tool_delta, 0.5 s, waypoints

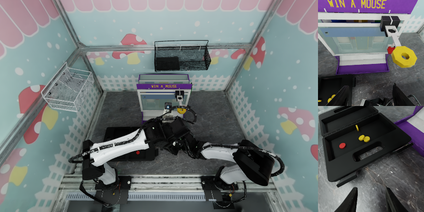R 38 809 329, -76 58 28, 44 14 89, 39. L 46 573 369, 11 52 85, 99 -4 -10, 63. Camera 881, 0 78 62, 100 1 0

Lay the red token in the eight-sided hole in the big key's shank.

R500500500500500500499 L460423489487469499493
